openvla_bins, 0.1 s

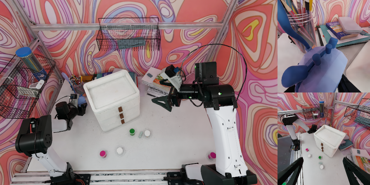R 82 -6 584, -85 -1 53, 38 -72 58, 97. L -390 78 987, 20 -43 88, 98 12 -16, 59. Camera 884, -1 -62 -78

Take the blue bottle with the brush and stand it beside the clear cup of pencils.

128 128 128 128 128 128 254 127 132 135 127 126 126 134
